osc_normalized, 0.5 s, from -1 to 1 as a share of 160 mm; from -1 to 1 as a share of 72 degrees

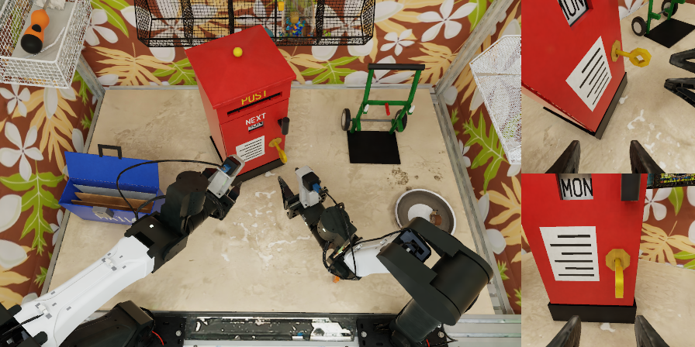R 346 -48 141, 88 48 -3, 48 -88 -2, 46. L 321 94 180, 75 -43 -50, -59 -77 -22, 45. Camera -5 10 855, 45 2 -89, 1 -100 -2

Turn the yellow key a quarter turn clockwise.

[0.002, -0.007, -0.003, 0.000, -0.001, 0.004, 0.02, 0.000, 0.000, 0.000, 0.000, 0.000, 0.000, 0.02]
